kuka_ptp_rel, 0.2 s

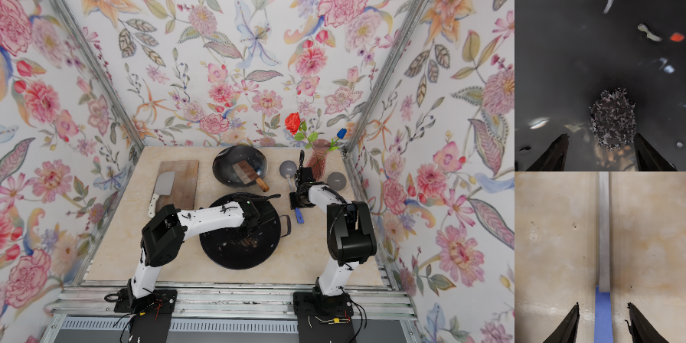R joints 7 101 62 -30 0 0, 383 -254 40, 35 5 -93, 13 -99 -1, 50. L joints -60 120 94 -66 -16 -96, 237 -4 50, 21 19 -96, 59 -80 -3, 62. Camera -124 -72 875, 64 0 -77, 1 -100 1

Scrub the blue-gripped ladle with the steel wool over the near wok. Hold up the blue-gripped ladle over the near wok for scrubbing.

R: PTP_REL {A1 0.03, A2 1.65, A3 -0.17, A4 1.95, A5 0.01, A6 0.02}
R: GRIP(50.1)
L: PTP_REL {A1 0.52, A2 0.10, A3 -2.05, A4 2.77, A5 0.01, A6 0.60}
L: GRIP(61.9)
